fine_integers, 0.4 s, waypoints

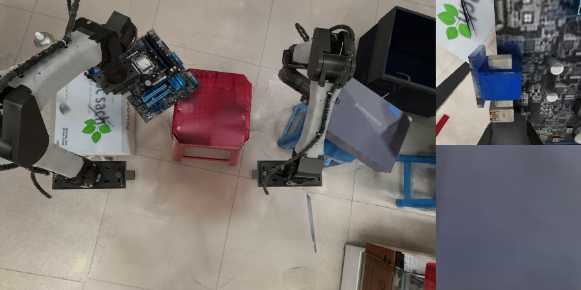R 254 -490 -44, -43 -88 -21, -10 -18 98, 58. L 255 208 62, -9 6 -99, 60 -79 -10, 27. Camera -5 -12 808, 12 -8 -99, -1 -100 8
25398,-49026,-4449,17444,-4165,-3258,5759,25484,20810,6175,-28894,-9814,923,2658

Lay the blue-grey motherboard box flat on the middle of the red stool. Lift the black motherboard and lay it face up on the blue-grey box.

25775,-49774,1120,17058,-3444,-3171,1696,32763,29108,10411,-26052,-17344,20,0
